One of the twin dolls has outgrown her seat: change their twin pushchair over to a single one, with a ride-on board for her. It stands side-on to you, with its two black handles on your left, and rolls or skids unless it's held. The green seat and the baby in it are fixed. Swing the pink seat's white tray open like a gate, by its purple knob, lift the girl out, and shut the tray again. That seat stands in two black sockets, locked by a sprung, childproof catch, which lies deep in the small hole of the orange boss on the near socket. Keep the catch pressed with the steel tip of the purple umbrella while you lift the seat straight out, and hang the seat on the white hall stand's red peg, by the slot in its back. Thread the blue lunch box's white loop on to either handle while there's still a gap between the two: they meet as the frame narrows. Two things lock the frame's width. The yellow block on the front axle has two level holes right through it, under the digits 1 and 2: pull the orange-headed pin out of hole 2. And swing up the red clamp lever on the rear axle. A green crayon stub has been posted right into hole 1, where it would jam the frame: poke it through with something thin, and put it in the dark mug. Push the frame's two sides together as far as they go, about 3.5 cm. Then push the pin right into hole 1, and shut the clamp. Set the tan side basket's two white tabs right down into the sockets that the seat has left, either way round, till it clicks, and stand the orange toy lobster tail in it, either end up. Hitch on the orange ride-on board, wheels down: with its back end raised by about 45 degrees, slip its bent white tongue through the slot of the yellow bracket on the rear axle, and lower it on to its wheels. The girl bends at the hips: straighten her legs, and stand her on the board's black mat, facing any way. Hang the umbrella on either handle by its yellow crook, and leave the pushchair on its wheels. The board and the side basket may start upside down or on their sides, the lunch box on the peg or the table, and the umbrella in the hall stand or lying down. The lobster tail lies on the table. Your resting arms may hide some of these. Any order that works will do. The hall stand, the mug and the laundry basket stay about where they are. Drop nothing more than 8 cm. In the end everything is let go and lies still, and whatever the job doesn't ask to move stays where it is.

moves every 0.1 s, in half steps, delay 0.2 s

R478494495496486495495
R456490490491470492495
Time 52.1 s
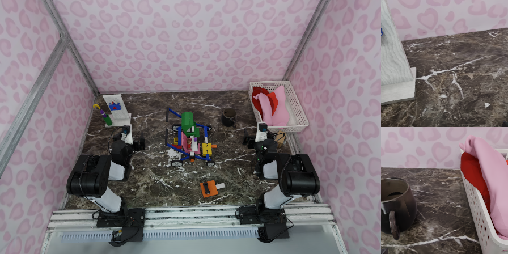C557 R574721392502517599600494499095 L420725390500525597600507498095

R439482485487458487493
R428480484486452486495
R423486485482448484492
R420496480479446484495
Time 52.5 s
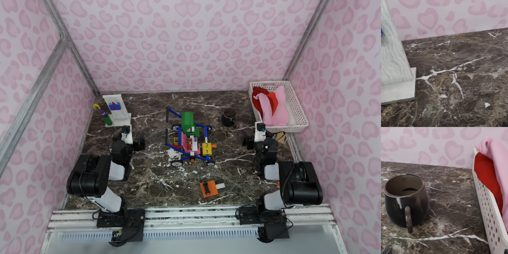C557 R569719391491520598599490511088 L420725390500525597600507498095

R417498477479444484493
R415498474479444484495
R416494472479444484492
R418490471479444484494
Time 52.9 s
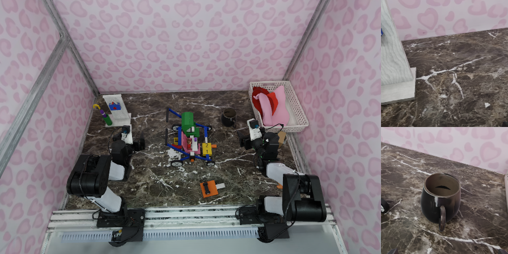C557 R557716389468530590591484538077 L420725390500525597600507498095

R419488470480444485492
R421488466480444485495
R421490463480444485493
R423494465480444485495
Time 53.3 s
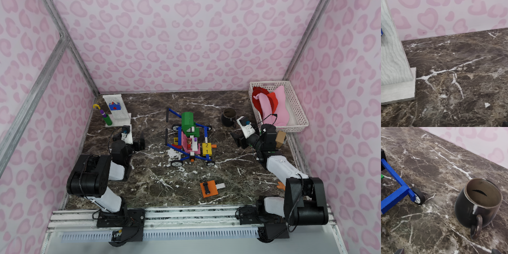C557 R546713386450540576577482561067 L420725390500525597600507498095

R424498463479444486492
R426498459479444486494
R428494458479444486492
R426490457479444486495
